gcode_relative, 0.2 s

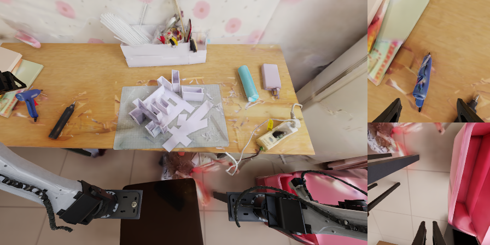R -18 -449 578, 0 17 -99, 5 -98 -17, 11. L 371 634 859, 45 18 -88, 38 -93 1, 73. Camera 56 -1 1291, 40 1 -92, 2 -100 -1

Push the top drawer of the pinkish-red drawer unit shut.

T1 G91 G1 X-6.1 Y10.3 Z-18.8 A1.9 B0.0 C-0.3 S10.4
T2 G91 G1 X0.0 Y0.0 Z0.0 A0.0 B0.0 C0.0 S72.3
